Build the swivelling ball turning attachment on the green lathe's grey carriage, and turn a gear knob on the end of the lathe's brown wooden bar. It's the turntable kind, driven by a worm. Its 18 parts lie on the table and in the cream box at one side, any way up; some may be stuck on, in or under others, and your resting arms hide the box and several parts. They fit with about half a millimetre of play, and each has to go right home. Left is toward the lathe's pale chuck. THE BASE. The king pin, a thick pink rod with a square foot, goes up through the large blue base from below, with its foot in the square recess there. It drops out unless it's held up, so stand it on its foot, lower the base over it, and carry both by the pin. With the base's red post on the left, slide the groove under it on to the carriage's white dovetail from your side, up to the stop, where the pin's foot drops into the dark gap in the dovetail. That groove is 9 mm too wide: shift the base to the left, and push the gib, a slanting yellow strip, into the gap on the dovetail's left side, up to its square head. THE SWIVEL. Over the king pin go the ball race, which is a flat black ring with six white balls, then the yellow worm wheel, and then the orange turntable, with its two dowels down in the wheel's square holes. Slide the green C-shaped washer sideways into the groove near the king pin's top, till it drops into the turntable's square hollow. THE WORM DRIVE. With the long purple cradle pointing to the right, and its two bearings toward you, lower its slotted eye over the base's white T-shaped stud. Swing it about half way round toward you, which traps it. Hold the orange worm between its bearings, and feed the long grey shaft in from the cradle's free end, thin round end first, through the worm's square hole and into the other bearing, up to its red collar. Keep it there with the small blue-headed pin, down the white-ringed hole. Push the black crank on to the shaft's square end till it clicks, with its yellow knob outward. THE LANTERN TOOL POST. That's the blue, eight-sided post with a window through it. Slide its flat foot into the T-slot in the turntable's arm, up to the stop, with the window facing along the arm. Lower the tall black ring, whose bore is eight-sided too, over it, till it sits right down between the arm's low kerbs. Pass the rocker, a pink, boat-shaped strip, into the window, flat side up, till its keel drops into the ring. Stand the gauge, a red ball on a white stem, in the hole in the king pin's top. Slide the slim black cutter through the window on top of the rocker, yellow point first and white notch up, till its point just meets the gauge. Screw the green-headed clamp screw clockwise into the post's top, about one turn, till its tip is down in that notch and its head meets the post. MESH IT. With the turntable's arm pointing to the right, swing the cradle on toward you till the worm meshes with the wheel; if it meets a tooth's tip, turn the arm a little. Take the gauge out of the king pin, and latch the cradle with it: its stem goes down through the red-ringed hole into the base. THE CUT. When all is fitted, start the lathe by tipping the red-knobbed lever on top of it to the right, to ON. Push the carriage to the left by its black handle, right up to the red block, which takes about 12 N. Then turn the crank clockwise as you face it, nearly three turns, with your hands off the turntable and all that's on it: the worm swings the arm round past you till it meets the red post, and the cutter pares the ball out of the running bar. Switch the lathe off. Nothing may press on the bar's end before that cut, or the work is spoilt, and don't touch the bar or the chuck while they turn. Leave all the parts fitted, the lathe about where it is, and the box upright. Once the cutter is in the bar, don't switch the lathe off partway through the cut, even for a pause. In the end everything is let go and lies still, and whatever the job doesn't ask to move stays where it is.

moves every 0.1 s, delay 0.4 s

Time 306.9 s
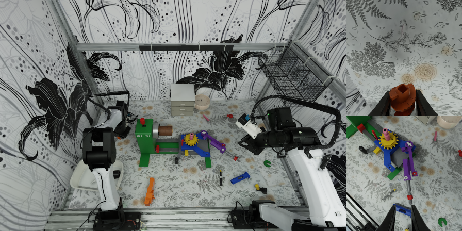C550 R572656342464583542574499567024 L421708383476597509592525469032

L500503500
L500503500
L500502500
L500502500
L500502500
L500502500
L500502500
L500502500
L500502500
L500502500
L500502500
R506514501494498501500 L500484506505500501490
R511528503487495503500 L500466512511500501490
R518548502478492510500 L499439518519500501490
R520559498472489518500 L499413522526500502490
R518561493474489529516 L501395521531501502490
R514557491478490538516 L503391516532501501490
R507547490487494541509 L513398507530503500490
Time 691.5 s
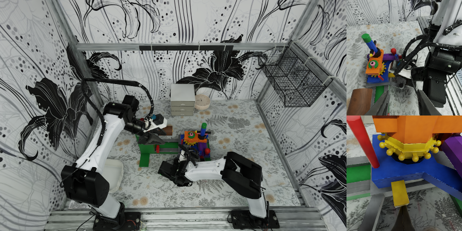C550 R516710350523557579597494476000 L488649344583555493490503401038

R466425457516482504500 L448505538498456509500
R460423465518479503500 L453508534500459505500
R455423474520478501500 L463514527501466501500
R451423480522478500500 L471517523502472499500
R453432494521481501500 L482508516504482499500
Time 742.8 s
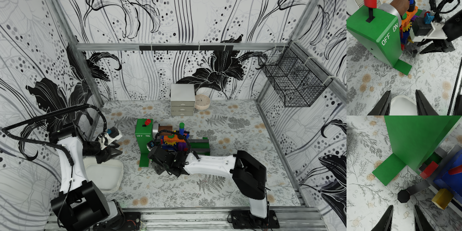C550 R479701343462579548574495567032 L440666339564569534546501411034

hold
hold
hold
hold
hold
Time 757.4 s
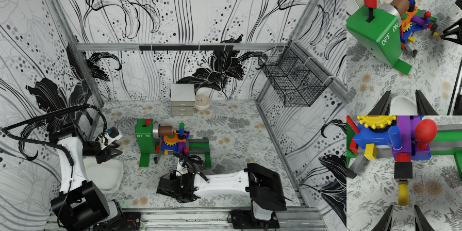C550 R507702328499572570600504497032 L440666339564569534546501411034

R500511510
R500511510
R499508507
R499506505
R499504503
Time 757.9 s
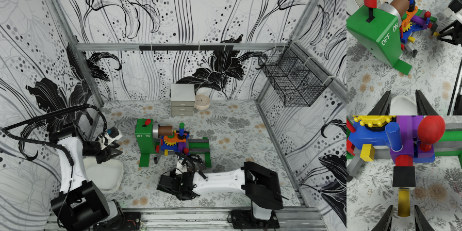C550 R507705331499572570600504497032 L440666339564569534546501411034

R500504503
R500504503
R500504503
R500504502
R501502501
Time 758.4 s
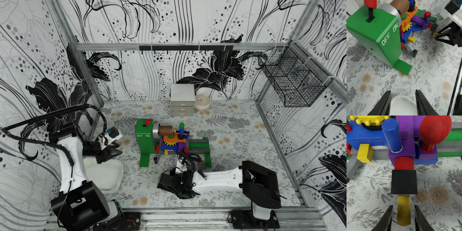C550 R507706332499572570600504498032 L440666339564569534546501411034

R500501501
hold
hold
hold
hold
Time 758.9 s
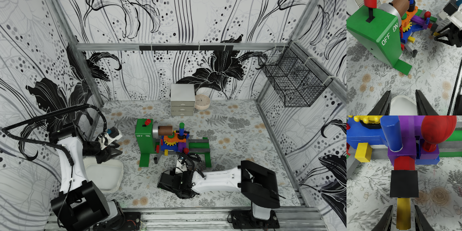C550 R507708333499572570600503498032 L440666339564569534546501411034

hold
hold
hold
hold
hold
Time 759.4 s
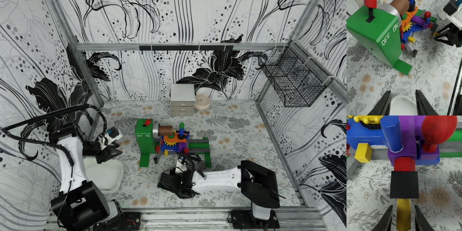C550 R507708333499572570600503498032 L440666339564569534546501411033

hold
hold
hold
hold
hold
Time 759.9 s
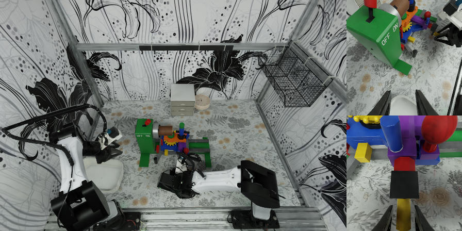C550 R507708333499572570600503498032 L440666339564569534546501411033

hold
hold
R500499500500500500474
R500499500500500500474
R500499500500500500489
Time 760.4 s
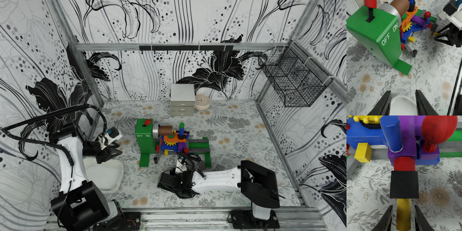C550 R507708333499572570600503498032 L440666339564569534546501411033

R500499500500500500491
R500500500500500500491
R500499500500500500491
hold
hold
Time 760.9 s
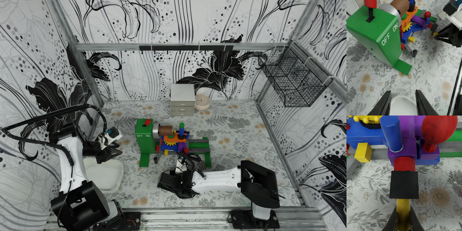C550 R507708333499572570600503498015 L440666339564569534546501411033

hold
hold
hold
hold
hold
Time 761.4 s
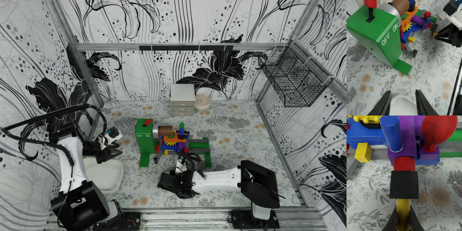C550 R507708333499572570600503498015 L440666339564569534546501411033

hold
R495499500500500502490
R491498500500499504490
R487496499500498506490
R484495499500498507490
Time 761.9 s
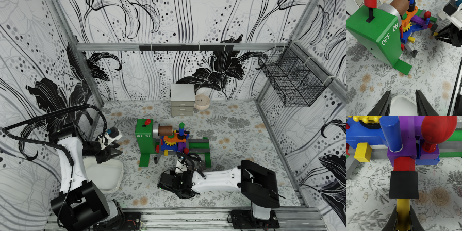C550 R507708333499572570600503498015 L440666339564569534546501411033

R482493500501498507490
R481491501502499506490
R482489502503499505490
R484489502504500503490
R487488503504501502490
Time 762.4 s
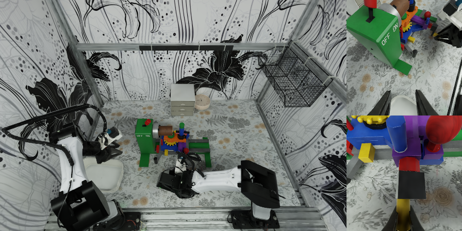C550 R506707333497572569600505499015 L440666339564569534546501411033

R487487504505501502490
R488485506506501503490
R488483506507501503490
R489482507507502503490
R489480508508502503490
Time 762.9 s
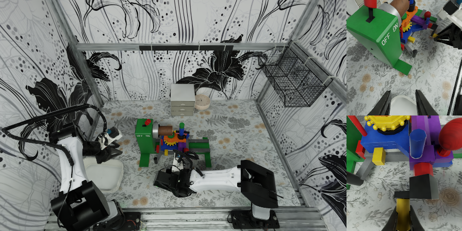C550 R501704333495572569600508499015 L440666339564569534546501411033

R491479509508502503490
R492477509509502503490
R494477510509502503490
R496476511510503503490
R498475511510503502490
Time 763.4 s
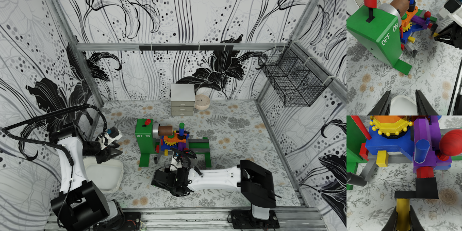C550 R500702333497572569600506499015 L440666339564569534546501411033

R500474512510503502490
R503474512510503501490
R506474512510504501490
R509474512510504500490
R513474512510504499490
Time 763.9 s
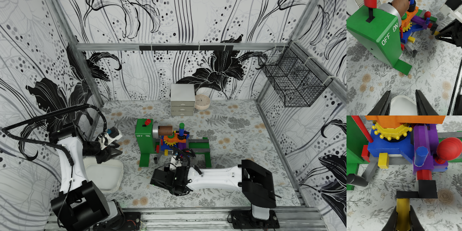C550 R501699333498573569600504499015 L440666339564569534546501411033

R516475512510504498490
R519475512509504498490
R522477511509504497490
R525480511508504496490
R527486510507504495490
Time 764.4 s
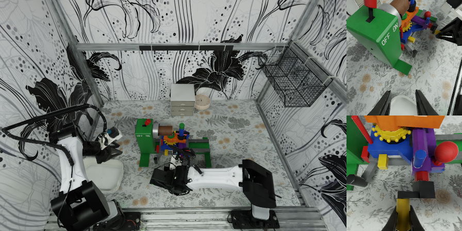C550 R501698333500573569600502498015 L440666339564569534546501411033

R529490509506504494490
R531494508505503493490
R533498507503503493490
R533502506502503492490
R533507505501503492490
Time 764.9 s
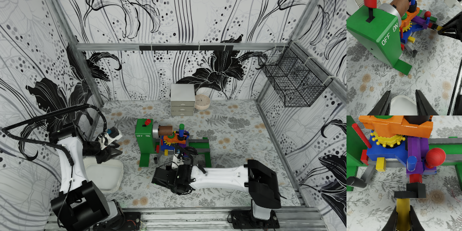C550 R503695333500572569600502498015 L440666339564569534546501411033

R529508505501503492490
R528511504500503492490
R527513503499503491490
R527515502498503491490
R527517501497503492490
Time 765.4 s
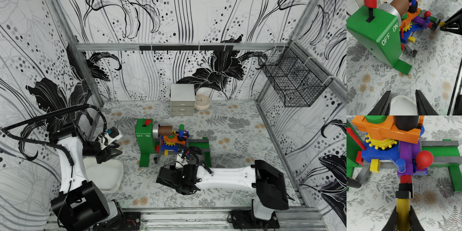C550 R508694333500571570600501499015 L440666339564569534546501411033

R527520500496503492490
R526521499496502492490
R521519499496502494490
R512512499498501497490
R508507500
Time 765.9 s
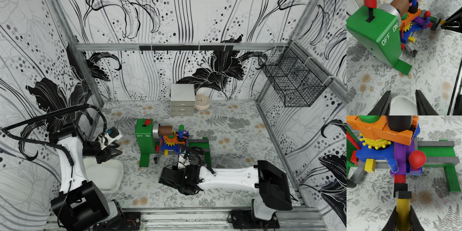C550 R511694333502571570600499499015 L440666339564569534546501411033

R508506500
R508506500
R508506500
R509505500
R507504500
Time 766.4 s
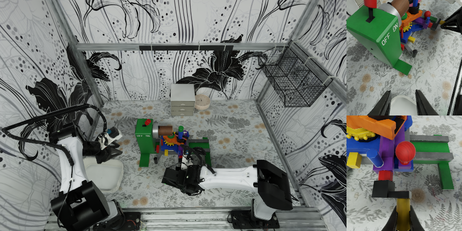C550 R515698333506573568600494497015 L440666339564569534546501411033

R506501500
R506500500
R506500500
R506500500
R505499500
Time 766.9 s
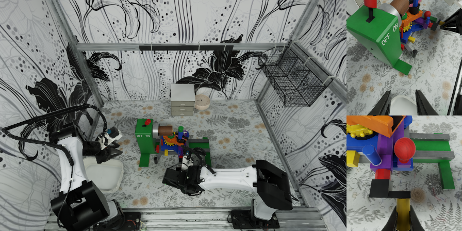C550 R516699333506574567600494498015 L440666339564569534546501411033

R505499500
R505499500
R505499500
R505499500
R505499500
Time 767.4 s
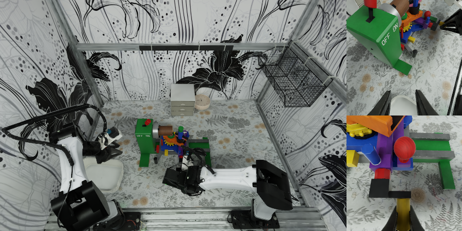C550 R516700333506574567600494498015 L440666339564569534546501411033

R504499500
R504500500
R504500500
R504500500
R504500500
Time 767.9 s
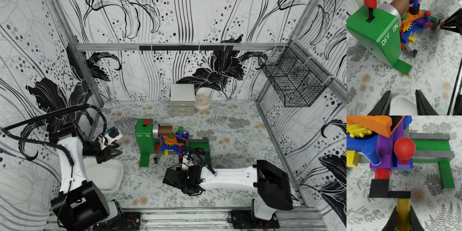C550 R516700333506574567600495498015 L440666339564569534546501411033

R504500500
R505505498499500498490
R507509497497500498490
R508513495496500498490
R508516494495499498490
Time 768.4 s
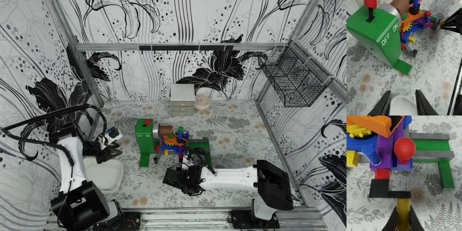C550 R516699333506574567600495498015 L440666339564569534546501411033

R508518492495499498490
R508520491494498498490
R506522490494498497490
R505524489493498497490
R503525489492497497490
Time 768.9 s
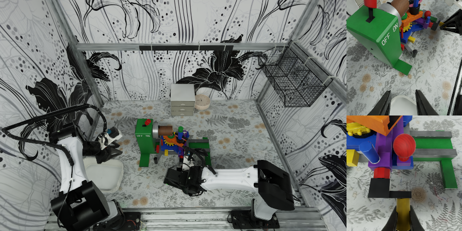C550 R516700333504574567600497498015 L440666339564569534546501411033

R500526488492497497490
R497527487492496498490
R494527487492496499490
R490527487492496500490
R486526487492495501490
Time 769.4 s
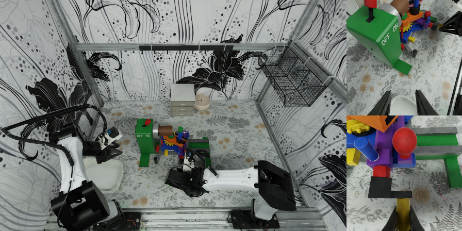C550 R515702332500574567600502498015 L440666339564569534546501411033

R481526487492495502490
R477524487493495503490
R472521488494495505490
R469517489495494506490
R466513490496495507490
